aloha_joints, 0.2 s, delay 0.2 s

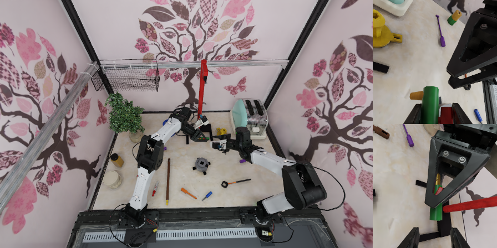R joints 17 86 44 11 -34 -72, 361 -103 162, 54 73 -42, 68 -8 73, 35. L joints -28 131 116 -56 55 29, 380 -50 153, -21 -80 -55, -85 -13 51, 33. Camera -127 63 894, 65 -1 -76, -3 -100 -1
[-0.486, 2.291, 2.021, -0.974, 0.962, 0.507, 0.37, 0.298, 1.507, 0.761, 0.194, -0.587, -1.251, 0.40]

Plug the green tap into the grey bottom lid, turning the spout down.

[-0.487, 2.295, 2.025, -0.980, 0.955, 0.508, 0.00, 0.301, 1.506, 0.761, 0.200, -0.580, -1.243, 0.40]
